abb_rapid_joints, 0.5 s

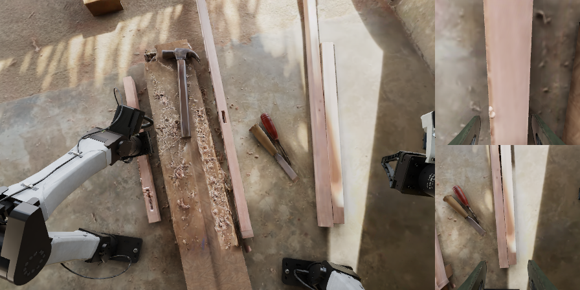R joints -13 78 98 -84 -7 -11, 278 -353 307, 46 1 -89, 1 -100 -1, 47. L joints -11 95 52 -34 -9 -31, 313 275 26, 23 11 -97, 36 -93 -2, 57. Camera 148 -13 771, 26 5 -96, 12 -99 -1
T_ROB_R: MoveAbsJ [-12.8,78.0,98.0,-83.7,-6.6,-11.4], vmax, fine, tool0;
T_ROB_R: g_MoveTo 46.5;
T_ROB_L: MoveAbsJ [-11.0,95.4,51.9,-34.4,-8.9,-31.3], vmax, fine, tool0;
T_ROB_L: g_MoveTo 57.2;

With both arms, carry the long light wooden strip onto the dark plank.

T_ROB_R: MoveAbsJ [-4.1,75.7,91.9,-79.7,-3.4,-5.0], vmax, fine, tool0;
T_ROB_R: g_MoveTo 46.3;
T_ROB_L: MoveAbsJ [-10.9,93.4,56.0,-40.4,-8.4,-31.3], vmax, fine, tool0;
T_ROB_L: g_MoveTo 58.3;
